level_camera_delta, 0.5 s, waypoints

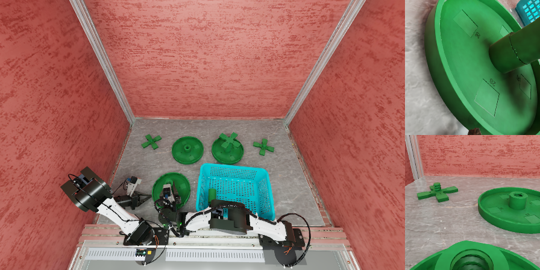R -163 795 322, -15 1 99, 99 1 15, 40. L -277 857 285, 83 44 34, 56 -65 -52, 1. Camera 878, 0 77 63, 100 0 0

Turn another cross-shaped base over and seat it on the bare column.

R500503499501499498516 L509502493496501495501
